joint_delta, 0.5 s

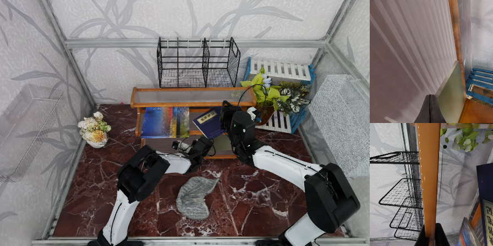R joints 31 93 60 30 24 91, 465 -110 288, 99 11 -6, -6 0 -100, 9. L joints -44 124 72 9 -26 -100, 434 -13 29, 78 -14 -61, 55 -31 77, 0. Camera -125 52 885, 64 0 -77, 0 -100 0

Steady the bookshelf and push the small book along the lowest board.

R500500500500500500491 L492463475470502492500
